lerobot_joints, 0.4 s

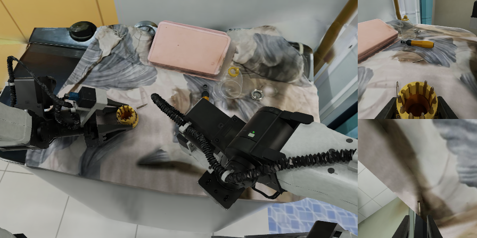R joints 46 78 43 -54 -1 2, 139 -101 37, 0 3 -100, 70 -72 -2, 22. L joints 2 113 33 24 75 54, 296 95 28, 17 -96 -21, -98 -18 1, 49. Camera 54 -1 546, 41 -4 -91, -5 -100 2
{"right_j1.pos": 46.2, "right_j2.pos": 77.9, "right_j3.pos": 42.8, "right_j4.pos": -53.9, "right_j5.pos": -1.2, "right_j6.pos": 1.8, "right_grip.pos": 23, "left_j1.pos": 1.6, "left_j2.pos": 113.3, "left_j3.pos": 33.2, "left_j4.pos": 24.2, "left_j5.pos": 75.1, "left_j6.pos": 54.3, "left_grip.pos": 52}

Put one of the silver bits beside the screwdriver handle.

{"right_j1.pos": 46.7, "right_j2.pos": 78.0, "right_j3.pos": 42.8, "right_j4.pos": -55.6, "right_j5.pos": -0.5, "right_j6.pos": 2.8, "right_grip.pos": 23, "left_j1.pos": 1.6, "left_j2.pos": 113.3, "left_j3.pos": 33.2, "left_j4.pos": 24.2, "left_j5.pos": 75.1, "left_j6.pos": 54.3, "left_grip.pos": 45}
